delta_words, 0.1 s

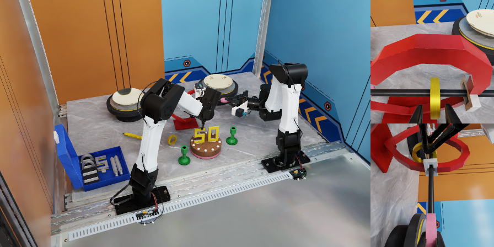R 198 802 1243, -95 3 31, 0 -100 8, 10. L 54 805 1196, -18 42 89, 98 0 20, 26. Camera 920, 0 60 80, 100 0 0

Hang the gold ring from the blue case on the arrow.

R right 0 close 10 L right 2 up 10 near 25 cw 3 open 1
